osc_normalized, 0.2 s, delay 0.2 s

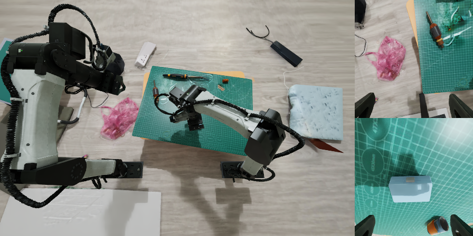R 250 -68 369, 5 -21 -98, 99 15 2, 94. L 328 281 564, 36 -11 -93, -30 -96 0, 94. Camera 39 23 998, 32 0 -95, 0 -100 0

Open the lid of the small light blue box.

[0.001, 0.005, -0.010, -0.001, -0.005, -0.001, -1.00, -0.002, 0.000, 0.004, 0.000, 0.000, 0.000, -1.00]
